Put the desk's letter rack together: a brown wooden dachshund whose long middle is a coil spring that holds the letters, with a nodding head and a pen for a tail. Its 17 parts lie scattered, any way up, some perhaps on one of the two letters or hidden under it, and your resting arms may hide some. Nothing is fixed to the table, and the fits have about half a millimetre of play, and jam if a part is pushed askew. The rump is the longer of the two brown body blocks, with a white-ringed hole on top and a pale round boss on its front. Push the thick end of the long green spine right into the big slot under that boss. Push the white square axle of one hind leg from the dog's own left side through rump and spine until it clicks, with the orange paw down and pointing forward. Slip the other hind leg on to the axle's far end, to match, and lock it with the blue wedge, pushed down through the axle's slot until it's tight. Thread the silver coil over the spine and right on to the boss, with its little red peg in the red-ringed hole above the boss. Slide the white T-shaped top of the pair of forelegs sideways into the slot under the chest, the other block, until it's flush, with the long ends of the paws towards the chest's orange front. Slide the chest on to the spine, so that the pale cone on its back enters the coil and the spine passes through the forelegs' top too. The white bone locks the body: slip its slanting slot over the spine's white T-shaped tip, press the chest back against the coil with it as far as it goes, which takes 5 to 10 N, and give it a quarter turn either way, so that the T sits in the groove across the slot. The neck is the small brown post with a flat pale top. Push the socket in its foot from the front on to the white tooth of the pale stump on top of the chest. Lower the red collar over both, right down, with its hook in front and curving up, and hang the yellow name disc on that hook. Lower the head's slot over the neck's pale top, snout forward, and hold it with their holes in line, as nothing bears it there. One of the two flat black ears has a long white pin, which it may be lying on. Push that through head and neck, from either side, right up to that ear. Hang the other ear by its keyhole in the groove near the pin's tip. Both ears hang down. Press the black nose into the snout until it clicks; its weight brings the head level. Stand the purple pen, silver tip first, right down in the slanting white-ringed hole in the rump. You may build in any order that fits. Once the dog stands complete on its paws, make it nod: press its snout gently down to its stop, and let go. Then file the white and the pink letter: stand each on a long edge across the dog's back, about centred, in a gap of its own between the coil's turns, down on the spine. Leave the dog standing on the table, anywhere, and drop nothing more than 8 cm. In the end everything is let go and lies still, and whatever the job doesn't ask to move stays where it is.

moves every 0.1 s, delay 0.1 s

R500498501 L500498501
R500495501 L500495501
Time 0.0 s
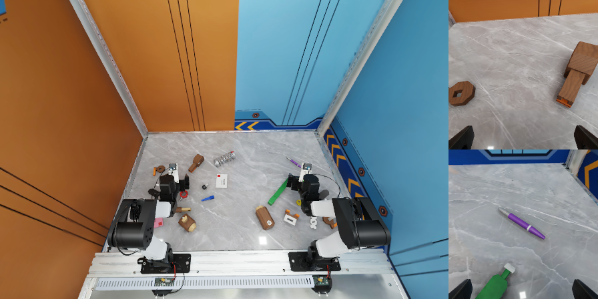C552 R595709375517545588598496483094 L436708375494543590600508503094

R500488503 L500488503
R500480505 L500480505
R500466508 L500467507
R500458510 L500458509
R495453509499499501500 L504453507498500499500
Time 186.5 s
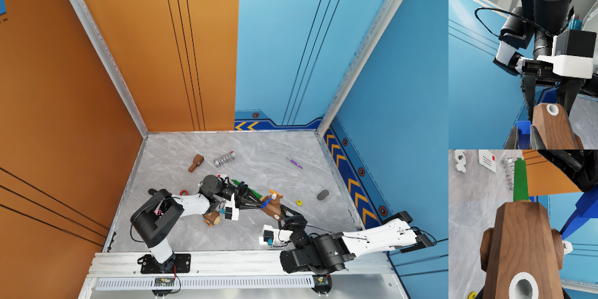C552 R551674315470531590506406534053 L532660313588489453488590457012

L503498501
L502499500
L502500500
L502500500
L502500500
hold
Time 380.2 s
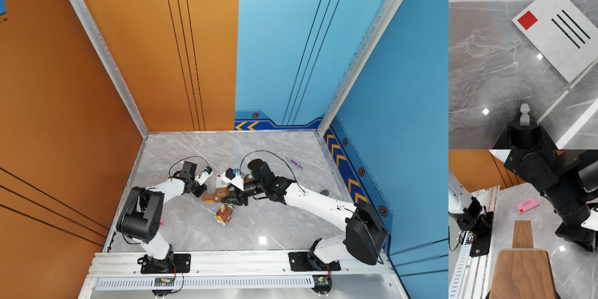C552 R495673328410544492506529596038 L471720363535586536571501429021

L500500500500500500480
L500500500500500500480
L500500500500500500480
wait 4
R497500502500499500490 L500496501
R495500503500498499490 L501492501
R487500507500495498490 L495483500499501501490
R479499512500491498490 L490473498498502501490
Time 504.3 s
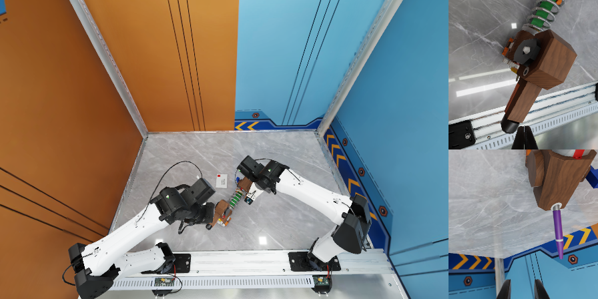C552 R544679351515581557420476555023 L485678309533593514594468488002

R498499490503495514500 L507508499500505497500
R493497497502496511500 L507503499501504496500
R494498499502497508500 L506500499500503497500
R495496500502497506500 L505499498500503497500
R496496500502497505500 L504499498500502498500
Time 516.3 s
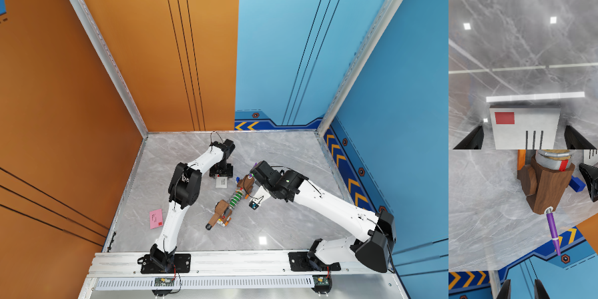C552 R543679348502581559421465551023 L494721377501600501600499495076

hold
hold
L500501500500500500495
L500501500500500500495
L500500500500500500492
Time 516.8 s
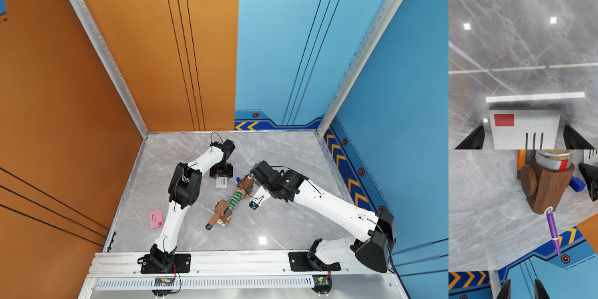C552 R543679348502581559421465551023 L494721378501600501600499495071

L500500500500500500492
L500500500500500500492
L500500500500500500492
L500500500500500500492
L500500500500500500492
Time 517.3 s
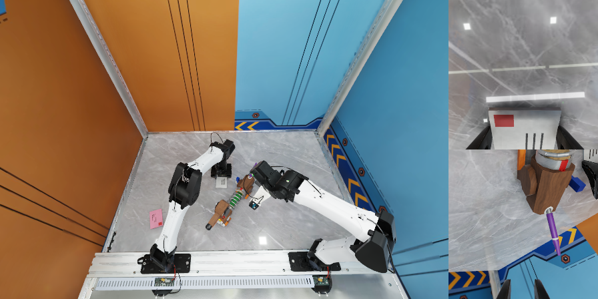C552 R543679348502581559421465551023 L494721378501600501600499495058

L500500500500500500492
L500500500500500500495
L500500500500500500495
L500500500500500500506
hold
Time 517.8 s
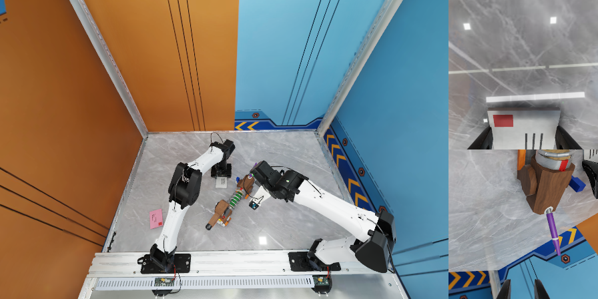C552 R543679348502581559421465551023 L494721378501600501600499495058

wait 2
R499499500500502503500 L500497501
R498498500500505506500 L501494501
R496495500499512515500 L501485502
R493491501499519523500 L501475503
R487489503499525531500 L501462506501498497500
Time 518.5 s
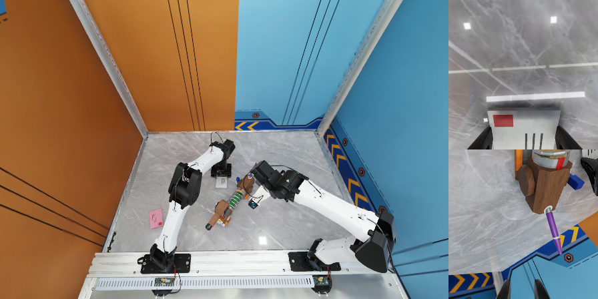C552 R543679348501581558426461555023 L495721378501600501600499495058

R481487505499528537500 L501454508502495494500
R476489509498530541500 L501459514504490486500
R472491513497531543500 L503465520506486479500
R468493516496531544500 L502467527509483472500
R464495519495531544500 L506463533513482468500
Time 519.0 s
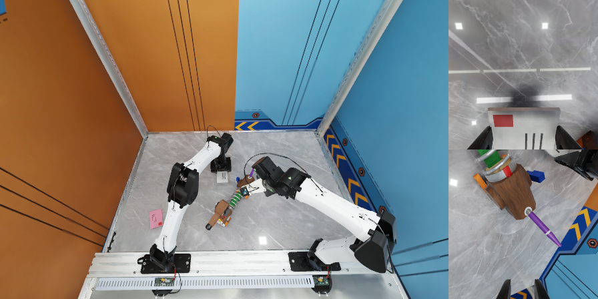C552 R538677351489581557474442577023 L494713382512599504599488506058

R462498520494531544500 L510459537516483465500
R462498522493531545500 L513456540518485464500
R462496523493530546500 L511454539519487463500
R462496524492530546500 L508452538519489463500
R462498523490529546500 L506448534520490463500
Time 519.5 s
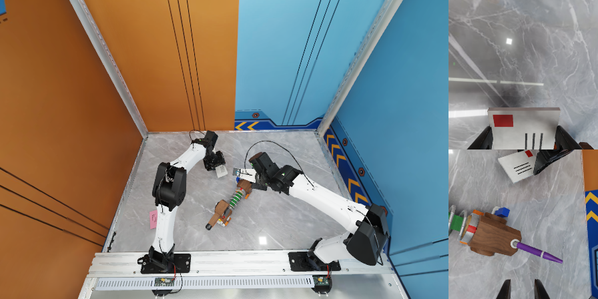C552 R527679358474578557531450581023 L491710391540589521586455525058

R463501522488528545500 L505444531522492464500
R464503522487527545500 L505442525523495464500
R465503522486526545500 L505440521523497465500
R467502521485524543500 L506442515523499466500
R468500521485522542500 L507444509523501468500
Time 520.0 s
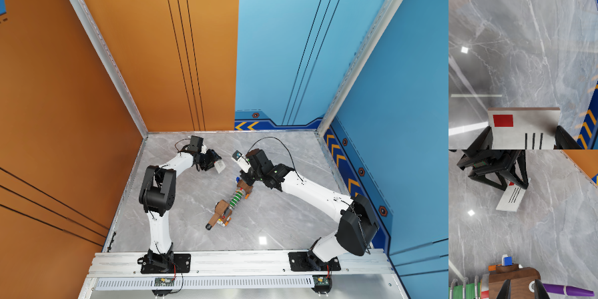C552 R518682365461572557570483570023 L489706395561570538564429528058

R470499520487518538500 L513451500522503470500
R472500518488516534500 L517455495522504472500
R474503517492511526500 L518457493520505475500
R476505516495507519500 L517455492520506478500
R480504513498503513500 L515452497519506482500
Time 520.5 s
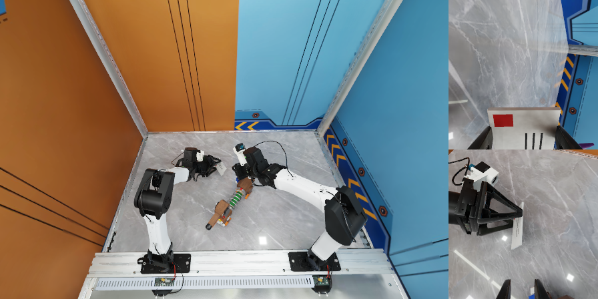C552 R509686373449566556584522550023 L491707390576545546539411523058

R484499510500501509500 L512454498518506486500
R487492508502500508500 L510456501516505490500
R489487507504500507500 L508461501514505492500
R490485506504499507500 L506464501512505494500
R490486506504499506500 L505467500511504495500
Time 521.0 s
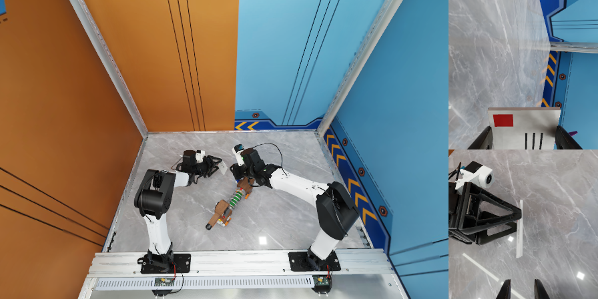C552 R507689374448566555584526548023 L492703390580535548532407516058

R491487505504499506500 L505469500510504496500
R491487505504499506500 L504470500510504496500
R492489504503499505500 L504473500509504497500
R494492503502499503500 L503479500507503498500
R496496501 L502489501504501499500
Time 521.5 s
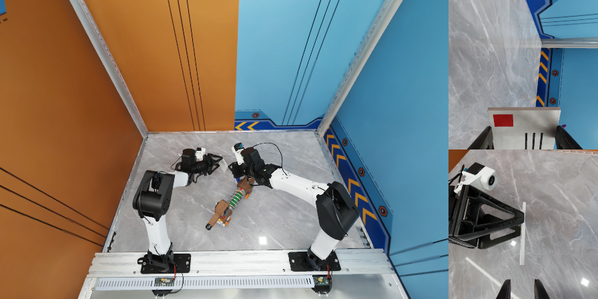C552 R505687375445562556582528549023 L493698390583530548529405509058

L500497501
R500503499
R501503499
R501503499
R501502499 L500502501
R501502499 L500502501
R501502499
R501502499
R501502499
R501502499
R501502499
R498505502499501500500
R495507506499503500500
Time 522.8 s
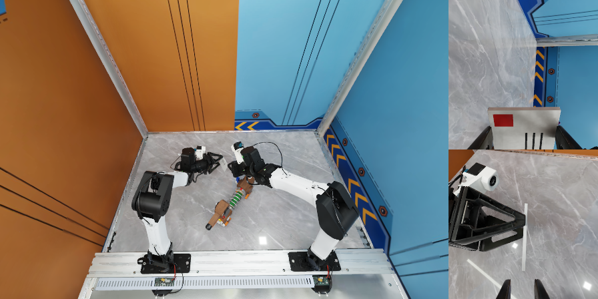C552 R505686375444561557582529550023 L494695390583528548529404506058

R491510510499503500500
R490508513500503501500
R489505513
R489502512503502501500
R488499512503501502500
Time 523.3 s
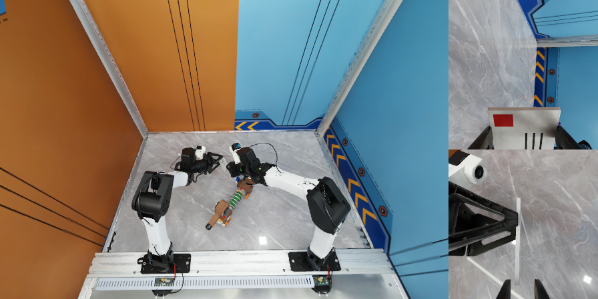C552 R503692378447564555583529547023 L494695390583528548529404506058

R488497511504501502500
R490496510504501502500
R492496508503501502500
R493495507503501502500
R494494506503501502500
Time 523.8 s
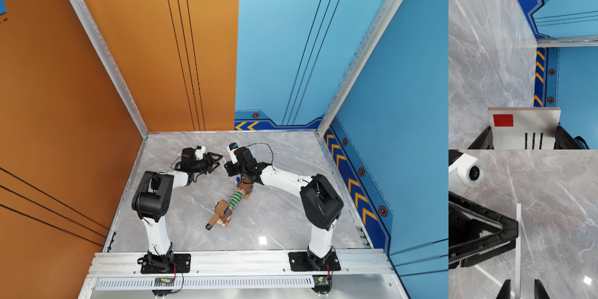C552 R500695381447564556584529547023 L494695390583528548529404506058

R495493505503501502500
R496493504503501502500
R496493504503501502500
R496493503503501502500
R496493503503501502495
R497494503503500501495
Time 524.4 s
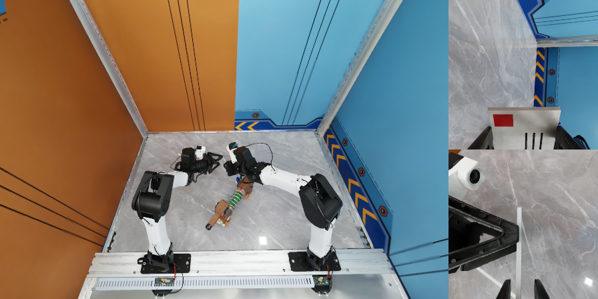C552 R499694382447563556584529546022 L494695390583528548529404506058

R498496502502500501492
R499497502501500500492
R500499501501500500493
R500500500500500500495
R501502499500500500495
